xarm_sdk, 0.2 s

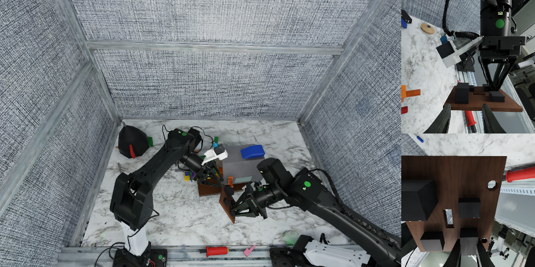R 110 -36 238, -21 79 -57, -59 -57 -57, 18. L 208 7 255, -48 -81 -34, -78 22 58, 38. Camera -92 98 900, 63 -3 -78, -1 -100 3
right.set_servo_cartesian([110.4, -36.5, 238.2, -134.9, 36.0, -15.2])
right.set_gripper_position(164)
left.set_servo_cartesian([207.8, 7.1, 255.5, 120.6, -47.8, -54.4])
left.set_gripper_position(350)

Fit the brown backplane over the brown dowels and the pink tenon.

right.set_servo_cartesian([110.3, -36.5, 238.3, -134.9, 35.9, -15.2])
right.set_gripper_position(0)
left.set_servo_cartesian([209.2, 5.0, 252.2, 121.3, -48.1, -55.5])
left.set_gripper_position(357)
